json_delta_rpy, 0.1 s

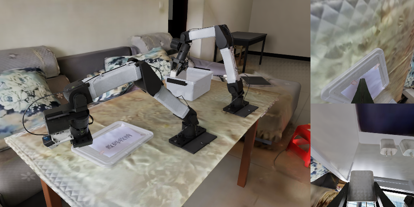R 394 -135 151, 11 45 -89, -99 -7 -16, 42. L 175 662 83, 48 -13 -87, 84 -23 49, 0. Camera -533 988 553, 64 -66 -39, -71 -70 0

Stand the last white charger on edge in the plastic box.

{"right": {"position": {"x": 1.0, "y": 0.1, "z": -5.3}, "rotation": {"roll": 0.1, "pitch": 0.0, "yaw": -0.2}, "grip": 0.33}}
